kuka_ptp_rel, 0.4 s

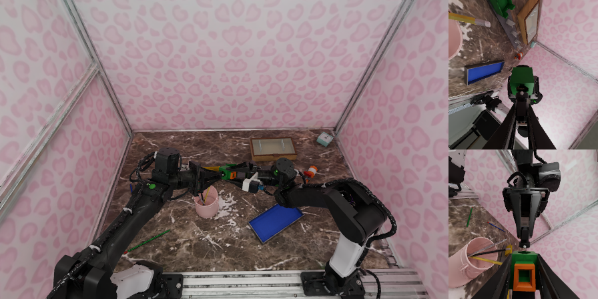R joints 32 104 48 65 -55 -46, 303 38 233, 6 99 9, 61 -11 78, 38. L joints -18 69 52 -17 43 -98, 284 87 255, 36 -85 -40, 61 -11 78, 17. Camera -117 58 883, 63 0 -77, -1 -100 -1

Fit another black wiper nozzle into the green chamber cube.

R: GRIP(23.6)
L: PTP_REL {A1 -0.76, A2 1.25, A3 -0.67, A4 2.43, A5 -0.72, A6 -0.56}
L: GRIP(2.8)
